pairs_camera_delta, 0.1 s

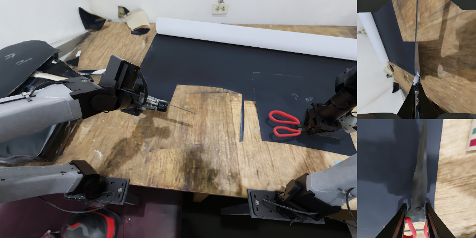R 497 36 557, 2 59 81, -32 77 -55, 37. L -132 -78 544, 17 -15 97, -24 95 19, 8. Camera 553, -3 -56 -83

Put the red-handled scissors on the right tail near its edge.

R: position x=+23 y=+3 z=+6 rotation rx=+1.9 ry=+1.7 rz=+2.2 grip=-37 | L: position x=-3 y=+33 z=+4 rotation rx=+1.1 ry=+1.7 rz=-2.4 grip=-8
